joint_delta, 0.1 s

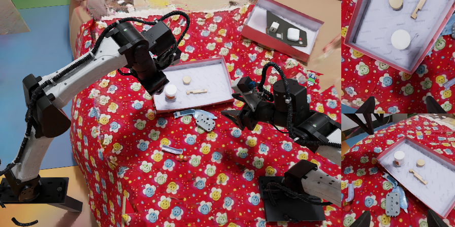R joints 34 48 34 -19 -18 -10, 210 -202 182, 48 71 -52, 82 -57 -2, 66. L joints -52 131 135 -82 0 0, 292 26 165, 12 -17 -98, -80 -61 0, 62. Camera -152 -13 894, 43 -2 -90, -1 -100 1

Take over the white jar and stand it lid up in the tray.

R500500500500500500501 L501504511494502501501
